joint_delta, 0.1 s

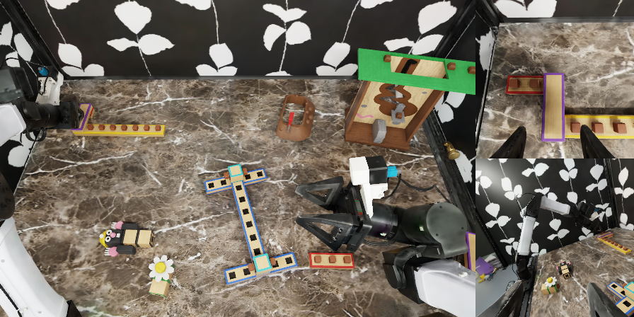R joints 13 71 12 78 -67 39, 203 -99 244, 16 98 14, 93 -10 -37, 65. L joints 21 124 90 -17 13 16, 533 461 79, 66 0 -75, -1 -100 0, 56. Camera 1 5 712, 53 1 -85, 0 -100 -1

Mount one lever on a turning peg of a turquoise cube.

R500500500500500500501 L499497508518513501501
